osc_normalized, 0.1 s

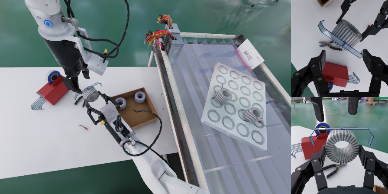R 425 124 194, 79 60 -11, 60 -80 1, 62. L 449 151 251, 0 0 -100, -97 25 0, 70. Camera 147 -4 717, 46 -18 -87, -9 -98 15

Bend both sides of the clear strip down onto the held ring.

[0.000, 0.000, 0.000, 0.000, 0.000, 0.000, 0.09, 0.000, 0.000, 0.000, -0.005, 0.001, -0.256, -0.49]
